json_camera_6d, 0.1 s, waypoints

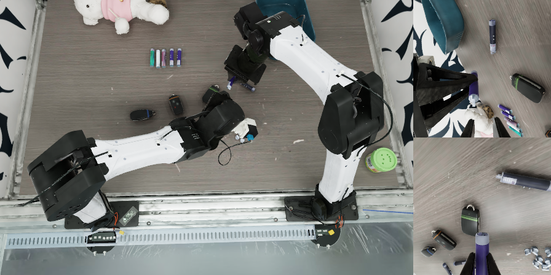R 75 -168 849, -33 26 91, 84 53 15, 12. L 46 -108 804, 25 -61 76, -44 62 64, 21. Camera 861, 1 -29 -96
{"right": {"position": [0.075, -0.168, 0.849], "rotation": [0.441, -0.807, 0.393, 0.836, 0.529, 0.149], "gripper": 0.012}, "left": {"position": [0.046, -0.108, 0.804], "rotation": [0.864, 0.491, 0.115, -0.441, 0.625, 0.645], "gripper": 0.021}}

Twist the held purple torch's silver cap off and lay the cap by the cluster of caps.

{"right": {"position": [0.074, -0.164, 0.850], "rotation": [0.428, -0.806, 0.409, 0.842, 0.520, 0.145], "gripper": 0.000}, "left": {"position": [0.048, -0.112, 0.802], "rotation": [0.870, 0.481, 0.110, -0.425, 0.616, 0.664], "gripper": 0.019}}
